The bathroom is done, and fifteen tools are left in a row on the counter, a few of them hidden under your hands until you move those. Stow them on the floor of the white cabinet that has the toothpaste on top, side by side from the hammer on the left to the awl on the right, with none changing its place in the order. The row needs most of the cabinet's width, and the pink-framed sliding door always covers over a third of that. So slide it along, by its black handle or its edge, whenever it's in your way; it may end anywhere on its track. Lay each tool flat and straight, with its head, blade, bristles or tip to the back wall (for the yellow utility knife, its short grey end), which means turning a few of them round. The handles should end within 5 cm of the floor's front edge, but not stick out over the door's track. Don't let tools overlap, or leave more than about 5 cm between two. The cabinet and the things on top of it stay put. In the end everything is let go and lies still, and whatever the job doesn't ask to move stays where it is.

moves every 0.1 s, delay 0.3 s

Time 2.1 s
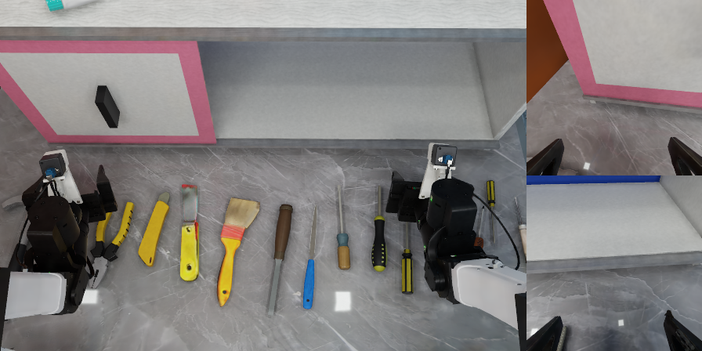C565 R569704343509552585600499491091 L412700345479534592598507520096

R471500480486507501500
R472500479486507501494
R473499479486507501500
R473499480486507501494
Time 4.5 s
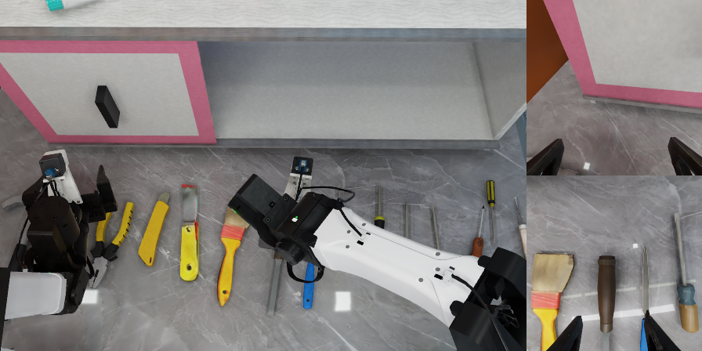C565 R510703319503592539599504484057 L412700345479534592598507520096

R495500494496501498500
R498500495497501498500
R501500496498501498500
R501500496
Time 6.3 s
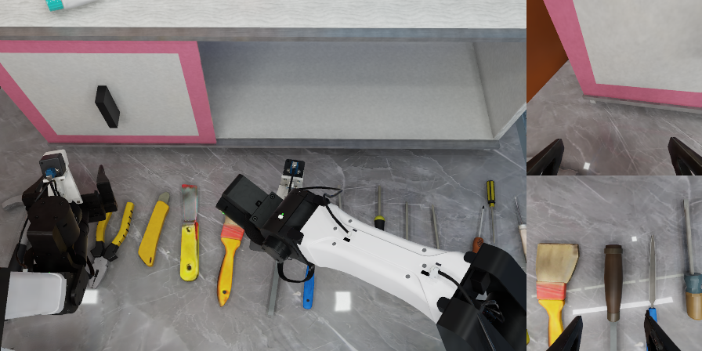C565 R507703316504594534599502484057 L412700345479534592598507520096

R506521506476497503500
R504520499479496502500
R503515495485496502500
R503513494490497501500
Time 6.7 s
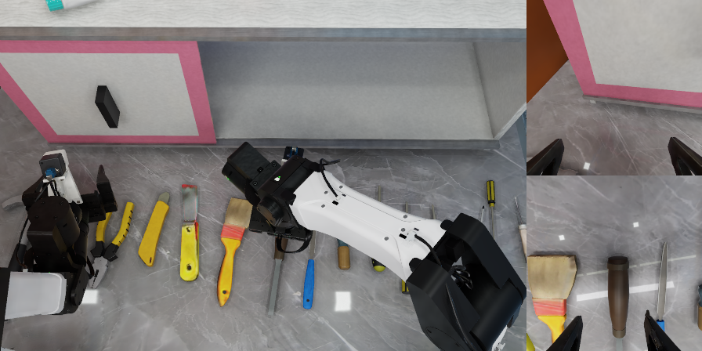C565 R506708322501599516598502481057 L412700345479534592598507520096

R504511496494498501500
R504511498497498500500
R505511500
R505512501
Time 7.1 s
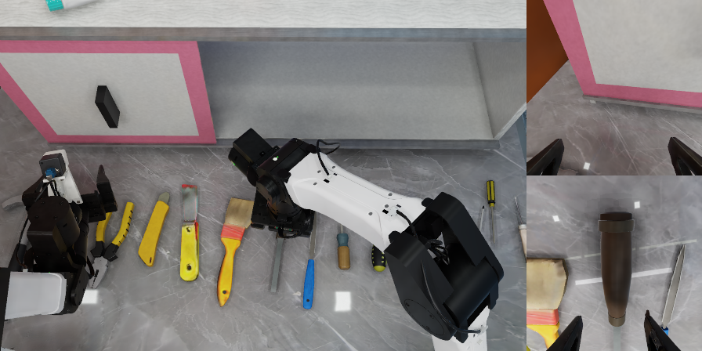C565 R506713322499600502599501483057 L412700345479534592598507520096

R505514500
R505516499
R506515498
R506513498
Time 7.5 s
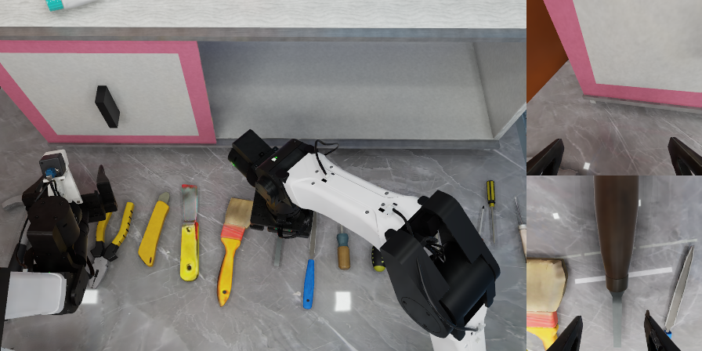C565 R506714322499600502599502484057 L412700345479534592598507520096

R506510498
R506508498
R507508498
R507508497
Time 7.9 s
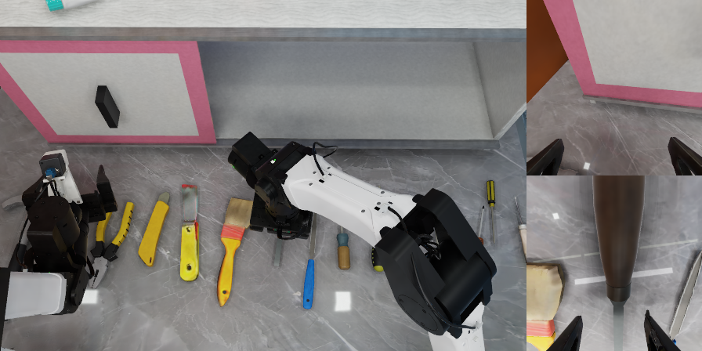C565 R505716322499600502599502484057 L412700345479534592598507520096

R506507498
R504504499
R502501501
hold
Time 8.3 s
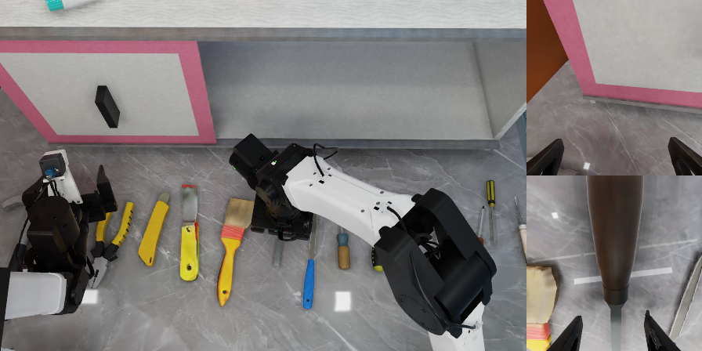C565 R506718322499600501599501484057 L412700345479534592598507520096

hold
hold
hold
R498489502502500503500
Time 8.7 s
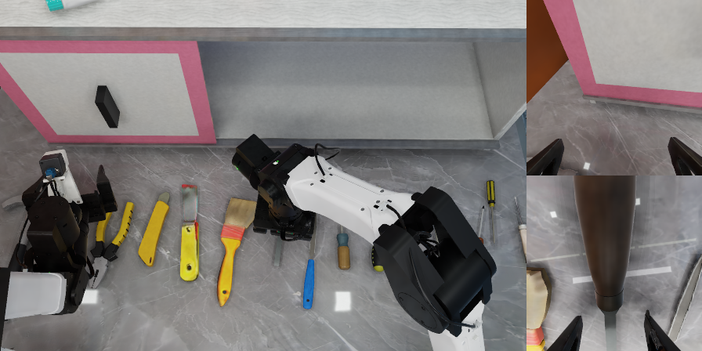C565 R507718322499600500599501485057 L412700345479534592598507520096

R496477504505500505500
R497467515506500506500
R497457526507500506500
R501461538505500504500
R503468544502499501500
R508486539497498497500
R511504529493497493500
